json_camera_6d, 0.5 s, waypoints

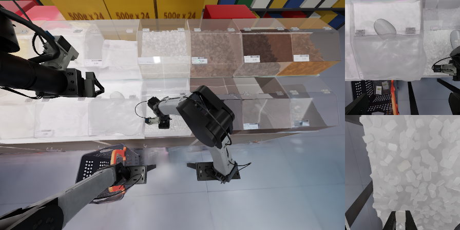R -56 70 656, -6 46 89, -2 -89 46, 13. L -283 -83 320, -2 -5 100, 100 -3 2, 92. Camera 570, 1 -43 -90
{"right": {"position": [-0.056, 0.070, 0.656], "rotation": [-0.998, -0.008, -0.062, -0.021, -0.888, 0.460], "gripper": 0.013}, "left": {"position": [-0.283, -0.083, 0.320], "rotation": [-0.026, -0.998, -0.052, 1.000, -0.027, 0.016], "gripper": 0.092}}

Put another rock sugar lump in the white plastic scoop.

{"right": {"position": [-0.056, 0.061, 0.645], "rotation": [-0.997, -0.013, -0.075, -0.021, -0.901, 0.434], "gripper": 0.008}, "left": {"position": [-0.283, -0.083, 0.320], "rotation": [-0.026, -0.998, -0.052, 1.000, -0.027, 0.016], "gripper": 0.092}}
